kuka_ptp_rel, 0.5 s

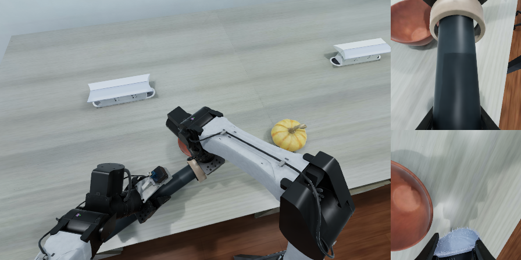R joints 29 111 89 -71 13 98, 325 -109 106, 7 -21 -98, -93 -36 1, 40. L joints -22 78 40 -18 32 36, 264 48 110, 25 -67 -70, -93 -37 1, 45. Camera 101 -12 701, 50 -12 -86, -23 -97 0

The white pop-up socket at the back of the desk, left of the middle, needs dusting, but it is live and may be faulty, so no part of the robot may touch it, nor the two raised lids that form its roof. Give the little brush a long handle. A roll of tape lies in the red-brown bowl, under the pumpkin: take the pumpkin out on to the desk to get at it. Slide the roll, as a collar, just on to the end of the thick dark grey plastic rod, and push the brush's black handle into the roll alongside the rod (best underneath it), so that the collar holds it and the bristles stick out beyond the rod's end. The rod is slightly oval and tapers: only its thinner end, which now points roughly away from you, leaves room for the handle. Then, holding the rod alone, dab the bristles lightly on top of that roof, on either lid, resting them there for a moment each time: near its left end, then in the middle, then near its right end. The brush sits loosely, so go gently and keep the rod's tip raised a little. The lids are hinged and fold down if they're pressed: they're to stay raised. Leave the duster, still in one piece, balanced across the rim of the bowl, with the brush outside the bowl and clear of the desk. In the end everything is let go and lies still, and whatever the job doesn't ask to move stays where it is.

R: PTP_REL {A1 0.20, A2 0.10, A3 0.08, A4 0.06, A5 -0.21, A6 0.25}
R: GRIP(0.0)
L: GRIP(0.0)
